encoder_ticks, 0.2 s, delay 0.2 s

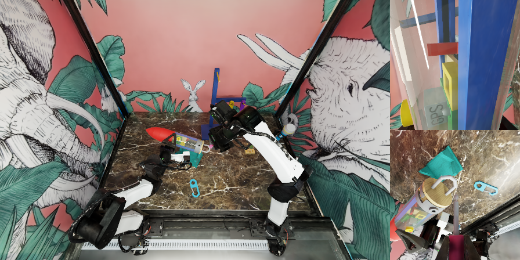R joints 44 108 132 -93 -8 104, 271 -23 303, 17 34 -93, -83 -45 -32, 15. L joints -22 74 21 58 -6 101, 356 164 231, 95 -32 7, 12 15 -98, 71. Camera -106 52 886, 62 0 -78, 0 -100 0
2547,3276,3551,991,1956,3230,15,1795,2888,2287,2703,1984,3202,71

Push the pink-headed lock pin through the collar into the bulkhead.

2517,3265,3549,1099,1744,3251,0,1792,2895,2279,2715,1977,3202,30
